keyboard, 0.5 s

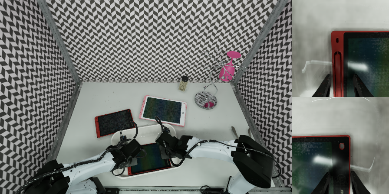R 104 863 324, -18 94 29, 98 13 17, 33. L -88 864 284, 6 95 31, 98 -11 16, 34. Camera 882, 0 77 63, 100 0 0

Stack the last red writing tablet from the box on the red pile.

R> a12 r24 w2 q1 j6 L> d13 r23 w6 i2 e1 l7 x1
